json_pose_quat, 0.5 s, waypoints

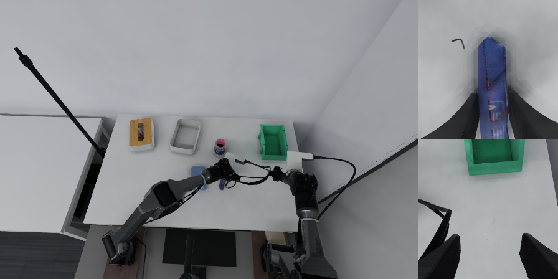R 276 -320 207, 53 -6 -85, -10 -100 1, 51. L 338 -107 15, 28 -8 -96, -32 -95 -1, 26. Camera -87 -33 1006, 53 1 -85, 4 -100 2
{"right": {"position": [0.276, -0.320, 0.207], "rotation": [0.018, 0.960, -0.046, 0.275], "gripper": 0.051}, "left": {"position": [0.338, -0.107, 0.015], "rotation": [0.018, 0.976, -0.159, 0.149], "gripper": 0.026}}

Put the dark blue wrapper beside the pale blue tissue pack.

{"right": {"gripper": 0.050}, "left": {"position": [0.341, -0.105, 0.010], "rotation": [0.009, 0.974, -0.165, 0.156], "gripper": 0.045}}
